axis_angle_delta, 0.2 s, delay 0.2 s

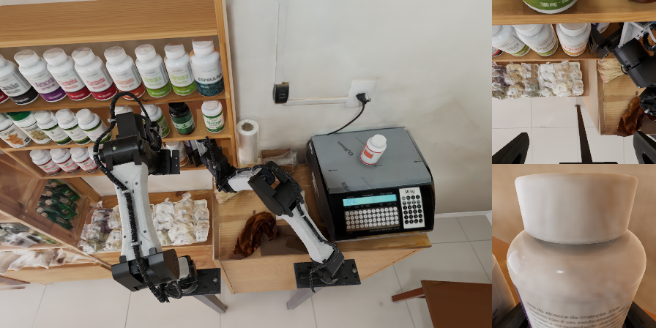R 489 211 41, 83 56 -3, 56 -83 0, 76. L 276 269 200, 44 -2 -90, -1 -100 1, 94. Camera -163 23 848, 55 -1 -83, -6 -100 -3

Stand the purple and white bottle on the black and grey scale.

right position: -0.2 -0.1 0.2; gripper: 5.9
left position: 0.0 0.0 0.0
